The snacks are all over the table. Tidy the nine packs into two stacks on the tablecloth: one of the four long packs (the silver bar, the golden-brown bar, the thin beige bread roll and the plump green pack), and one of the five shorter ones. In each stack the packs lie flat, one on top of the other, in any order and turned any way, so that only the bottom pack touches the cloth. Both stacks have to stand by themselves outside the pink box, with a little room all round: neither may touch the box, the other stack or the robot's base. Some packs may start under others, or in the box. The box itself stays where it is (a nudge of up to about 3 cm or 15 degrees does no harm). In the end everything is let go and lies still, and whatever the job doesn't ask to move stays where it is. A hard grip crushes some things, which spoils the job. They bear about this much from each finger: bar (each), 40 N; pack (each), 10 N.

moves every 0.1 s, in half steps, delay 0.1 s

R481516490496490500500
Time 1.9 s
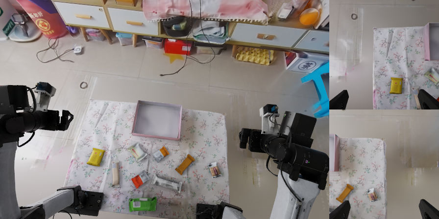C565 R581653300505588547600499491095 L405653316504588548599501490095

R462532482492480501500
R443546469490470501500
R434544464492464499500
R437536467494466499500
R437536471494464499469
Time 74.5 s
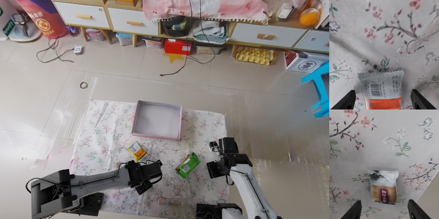C565 R564722277500600500597500524064 L476728267501600500557499418075

L492504497
L500500500
hold
L500498500
L502496500
L502494500
L502492500
L502490500
L502490500
L502490500500500498471
L502490500500500498471
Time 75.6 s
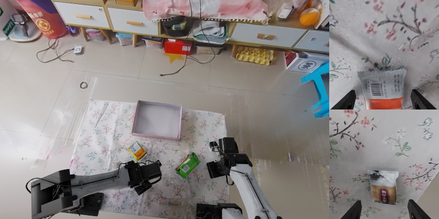C565 R564722277500600500597500524064 L475729266500600500557500418069

L504490500500500498485
L504490500
L504490500
L506490501
L508492503
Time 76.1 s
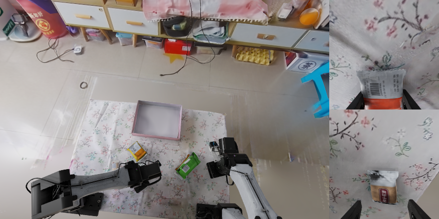C565 R564722277500600500597500524064 L474729266499600499557500418049

L508492503
L506494503
L504496500
hold
hold
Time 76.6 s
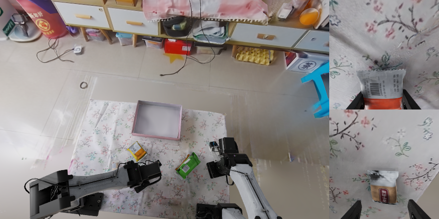C565 R564722277500600500597500524064 L475727266500600499557500418049

hold
L502482502500508500500
L502464502500514500500
L499450508500530500500
L492448513500542502500
L483456522499552506500
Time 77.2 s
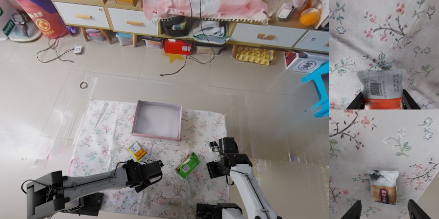C565 R564722277500600500597500524064 L477722267502600500550499413049

L479466530499556508500
L475472539499558508500
L477474542499562506500
L479478546499562506500
L481482546499564506500
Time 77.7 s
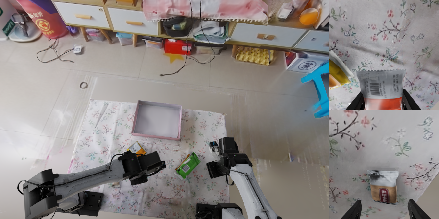C565 R564722277500600499597500524064 L476714273502600500520500402049

L480486548499564506500
L480492548499564508500
L478498550499564508500
L480504550497564510500
L480508550497564510500
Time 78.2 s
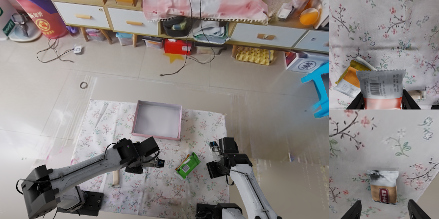C565 R564722277500600499597500524064 L475709282503600501487502401049

L482510552497564510500
L480514550497564508500
L480518550497564508500
L482520534497548508500
L487528527497544508500
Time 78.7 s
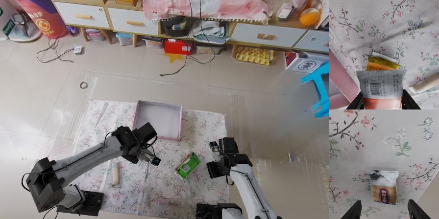C565 R564722277500600499597500524064 L472707294503600501450503413049

L487532523497540508500
L489534527497538508500
L491532525497528506500
L494530519498520504500
L496532514498514504500
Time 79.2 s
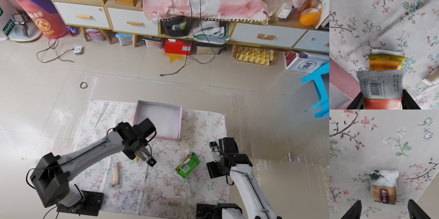C565 R564722277500600499597500524064 L471710297501600501433501426049

L495534509498512504500
L493540507495510506500
L489542505495508506500
L486540502495504508500
L484536498493502507500
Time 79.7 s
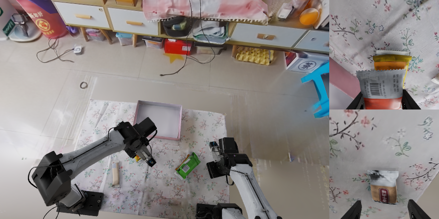C565 R564722277500600499597500524064 L473712299503600502427504432049

L484532498493500507500
L484532498493500507500
L482532498493498509500
L482532496493498509500
L484528496493498507500
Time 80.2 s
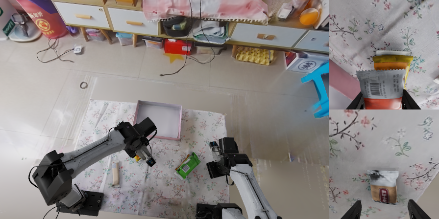C565 R564722277500600499597500524064 L472713299502600502427503432049

L490516497
L498504500
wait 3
L498502500
L498506500
L498508500
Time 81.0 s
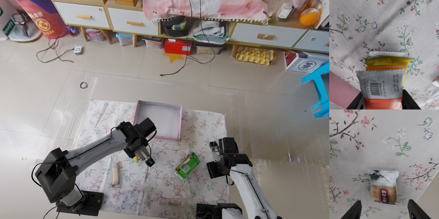C565 R564722277500600499597500524064 L471716299500600499427499432049

L498510500
L498508500
L498506500
L498504502
hold
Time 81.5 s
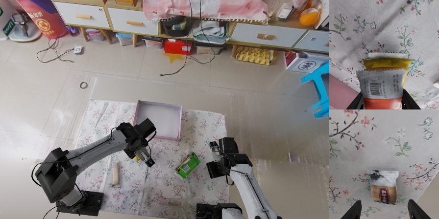C565 R564722277500600499597500524064 L470717299500600500427499432049

hold
hold
hold
hold
L500500498500502500506
L500500498500502500506
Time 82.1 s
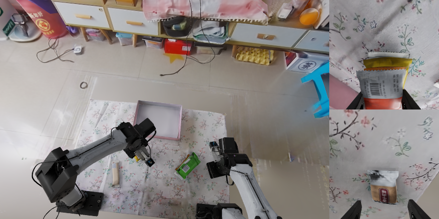C565 R564722277500600499597500524064 L470718299500600499427499432049

hold
hold
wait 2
L500500500500500500508
L500500500500500500508
L500500500500500500505
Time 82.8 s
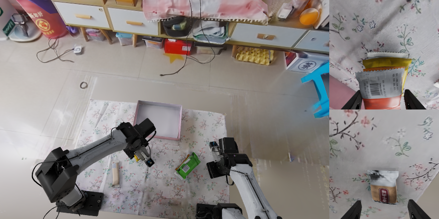C565 R564722277500600499597500524064 L470718299499600499427499432057

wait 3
L492476499500496500500
L484452498500492500500
L456446495500482500500
L434438497504472498500
L418440495504466496500
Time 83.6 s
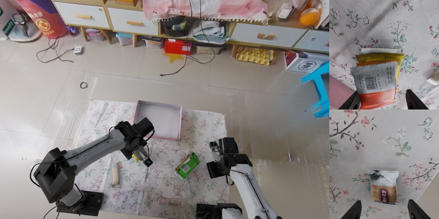C565 R564722277500600499597500524064 L467715299498600498429497430062

L433460490502474500500
L431472488500474502500
L427480486500472502500
L409476486500466500500
L433472490502474498500
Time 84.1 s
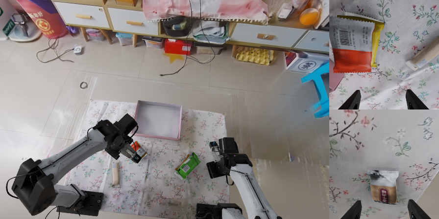C565 R564722277500600499597500524064 L452710298499600498443498418062

L435472491504474498500
L431478488502474500500
L413480484500468502500
L433478488500474500500
L435478487502478500500
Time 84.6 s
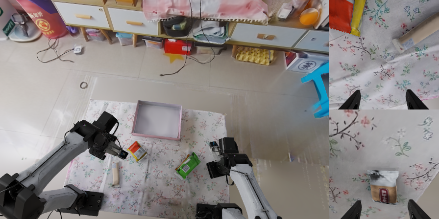C565 R564722277500600499597500524064 L437707297499600499460499408062

L429480484500476500500
L413480482500472500500
L435480485500480500500
L438480483500482500500
L434482482500480502500
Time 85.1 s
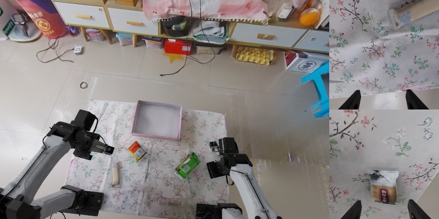C565 R564722277500600499597500524064 L423704296500600500477499403062

L416480480500474502500
L438482483500482500500
L438482483500484500500
L434482482500482500500
L423480483500478500500
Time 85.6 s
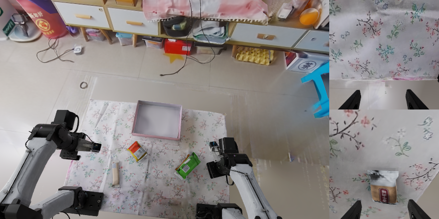C565 R564722277500600499597500524064 L408702294500600499495499400062

L443480488502486500500
L457480493504490500500
L460480498504492502500
L458478499504490502500
L464480500504490502500
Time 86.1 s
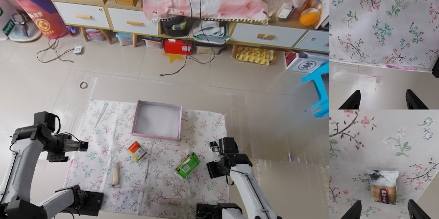C565 R564722277500600499597500524064 L397702292500600498508498400062

L470484499502492502500
L480486500
L482488500502496502500
L482490502
L480494502502496502500
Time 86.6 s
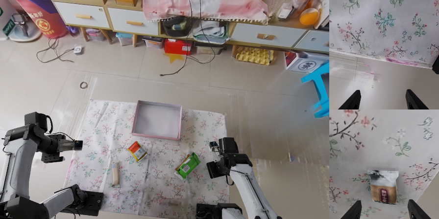C565 R564722277500600499597500524064 L392701291500600498513498401062

L479496504502496502500
L481496504504496502500
L485494504
L489492505
L494494503
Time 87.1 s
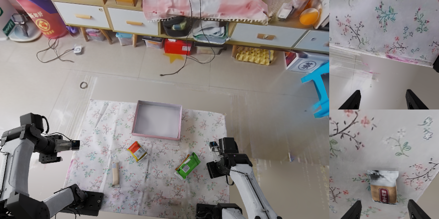C565 R564722277500600499597500524064 L389702291501600498516498401062

L496492504
L496492504
L496492504
L496492502
L498494502
L498494504
L498494504
L498494504
L500494502
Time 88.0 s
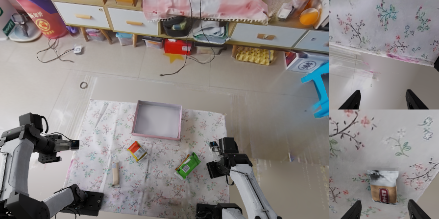C565 R564722277500600499597500524064 L389701291500600498516498401062

hold
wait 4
R500506500500498500500
R500512500502496500500
R498516498502494500500
R498522498500494500500
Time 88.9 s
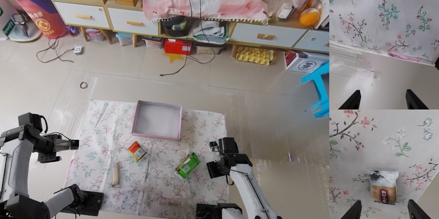C565 R564722278500600500597500524064 L388701292499600500516500401062

R499528494
R499528492
R499528492
R499528494
R499524494
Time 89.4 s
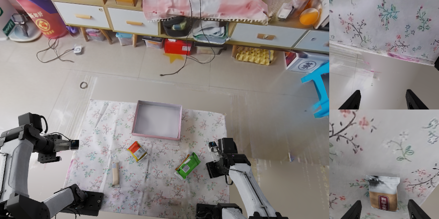C565 R564725278500600500597500525064 L388701291500600499516499401062

R499522494
R499522494
R499520492
R499516492
R499512492
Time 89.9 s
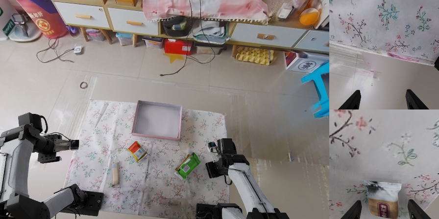C565 R564727278500600500597500525064 L388701291500600499516499401062

R499512492
R499512490
R499512490
R499510492
R498506496
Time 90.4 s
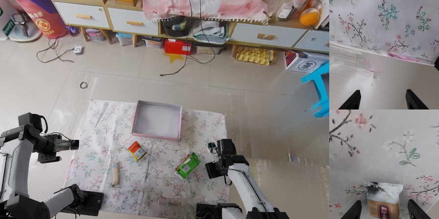C565 R564728278500600500597500526064 L388701291500600499516499401062

hold
hold
hold
hold
R500498498500500500477
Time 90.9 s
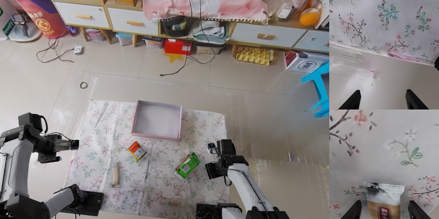C565 R564728277500600500597500526064 L388701291500600499516499401062

R500498498500500500477
R500500498500500500488
hold
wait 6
R500472500
R500444500500496500500
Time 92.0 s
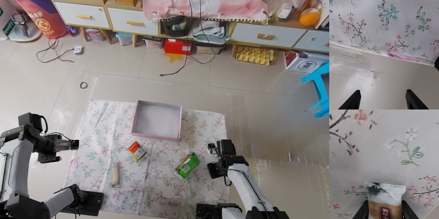C565 R564729277500600500597500526043 L388701291500600499516499401062

R496402504502490500500
R489370511502486500500
R458370511500484500500
R431384502492482499500
R416428495488484499500
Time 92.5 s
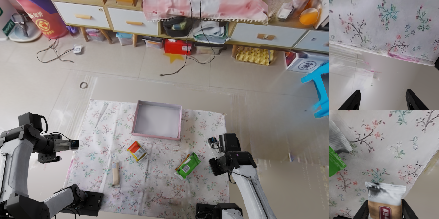C565 R562711281501600505595498532043 L388701291500600499516499401062

R418462497488494499500
R419486501488500499500
R418492511492502499500
R413492524500502500500
R412496528502502500500
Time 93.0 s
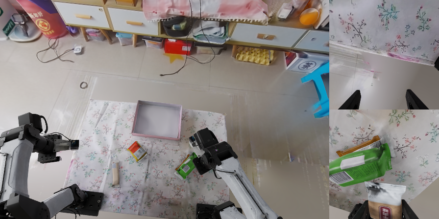C565 R543703281501600499588499547043 L388701291500600499516499401062

R439496525
R436498529504504502500
R426496530506502505500
R405498536506498505500
R426498530506500505500
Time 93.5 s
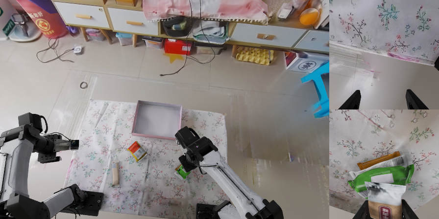C565 R531704283502600498587499550043 L388701291500600499516499401062

R428500530504500504500
R424498530504500502500
R406500534504496502500
R429500524
R431502522502500502500
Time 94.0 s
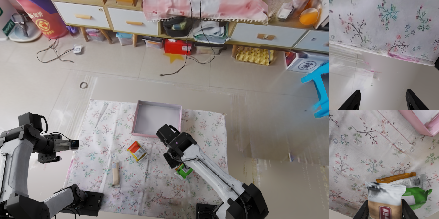C565 R516705287502600499583499555043 L388701291500600499516499401062

R427500524502500502500
R408502530502496504500
R430504516
R434504515500498500500
R428504516500498500500
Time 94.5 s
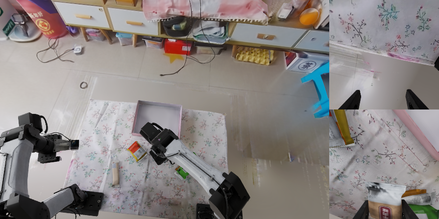C565 R501706291501600500580499560043 L388701291500600499516499401062

R409504524500496500500
R432508514
R438510511498496500500
R436510511496496498500
R422510517498494500500
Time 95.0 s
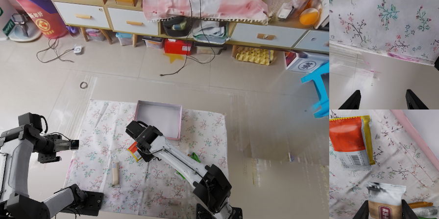C565 R488707294500600501577499564043 L388701291500600499516499401062

R437512509
R455518503
R464516502496498496500
R459518507
R461520504
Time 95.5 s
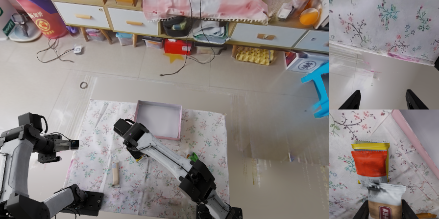C565 R477708297500600501574499567043 L388701291500600499516499401062

R470520501496498498500
R480514500
R486514500
R488518499
R484522500
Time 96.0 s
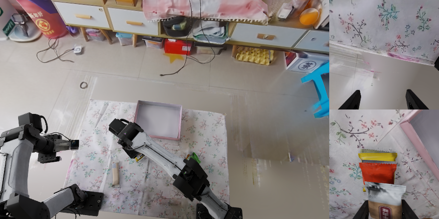C565 R473710298500600501573499568043 L388701291500600499516499401062

R482528500
R480530502
R479522504
R481516504
R483512504
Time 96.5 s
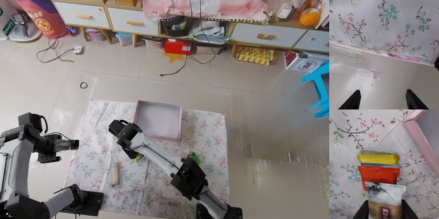C565 R473713298502600499573499569043 L388701291500600499516499401062

R483510504
R483510504
R483510504
R486510502
R492506501
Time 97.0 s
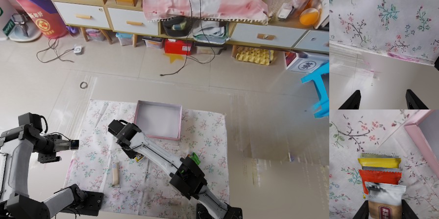C565 R471714298501600500573499569043 L388701291500600499516499401062

R496502500
hold
hold
hold
hold
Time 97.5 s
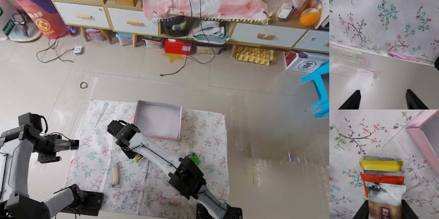C565 R470715298501600500573499568043 L388701291500600499516499401062

R498502498
R498506498500498498500
R498510498
R498512498
R500510498
R502508500
R504508498
R504506498
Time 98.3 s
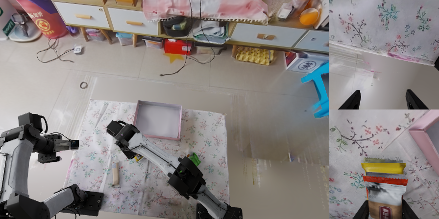C565 R470715298501600500573499568043 L388701291500600499516499401062

R504506498
R506506499
R504506498
R504506496
R504506496
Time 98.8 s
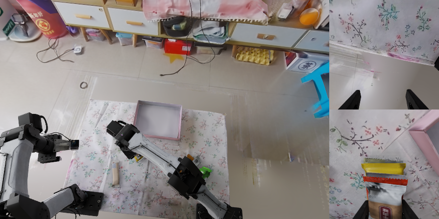C565 R470716298501600500573499568043 L388701291500600499516499401062

R504504496
R504504498
R502502498
hold
hold
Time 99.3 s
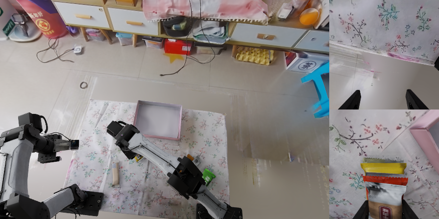C565 R470716298501600500573499568043 L388701291500600499516499401062

hold
R502500500500500500506
R502498500500500500506
R500498500
R498496502
R498496502
R498496502
R498496502500500502508
R498496502500500502508
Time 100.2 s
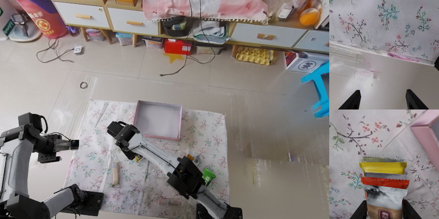C565 R470717297502600499573499568050 L388701291500600499516499401062

R498496502500500502505
R498496502
R500496502
R500496502
R500472502
R500450502
R483430486502514502500
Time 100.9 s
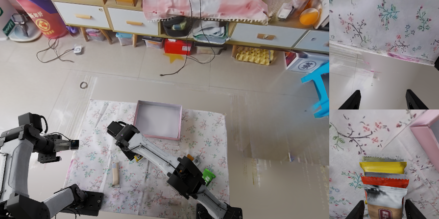C565 R470715298501600500573499568056 L388701291500600499516499401062

R474428465500528500500
R465466440494538495500
R459506421491544491500
R472530430489540489500
R471540436491544491500
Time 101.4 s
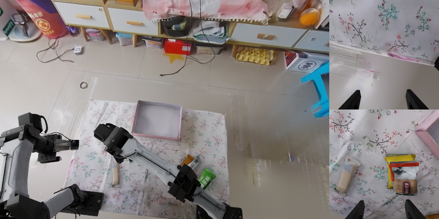C565 R461704291497600502581501558056 L388701291500600499516499401062

R464534444496548496500
R465526456498544498500
R455534455500544500500
R453538454500544500500
R457538457500542500500
